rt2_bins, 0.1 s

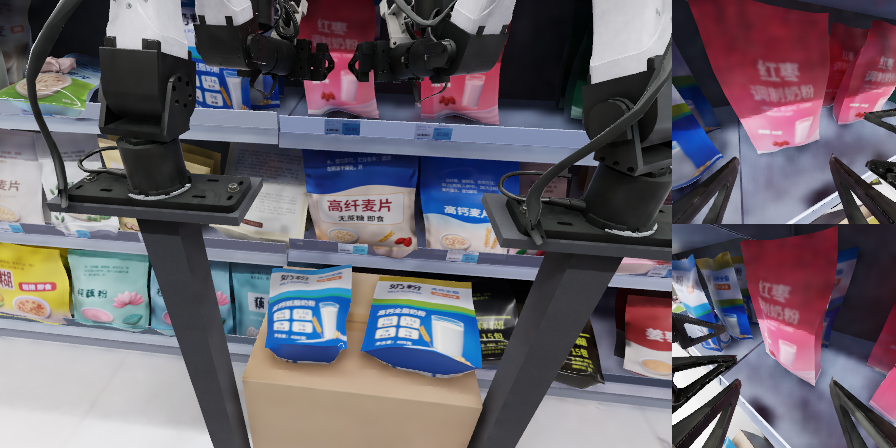R 417 18 134, 80 55 -24, 55 -83 -5, 92. L 422 147 133, 89 -37 -24, -37 -93 6, 92. Camera -362 3 282, 83 9 -56, 12 -99 1

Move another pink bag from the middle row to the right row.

0 127 128 128 128 128 128 1 127 128 128 128 128 128 0
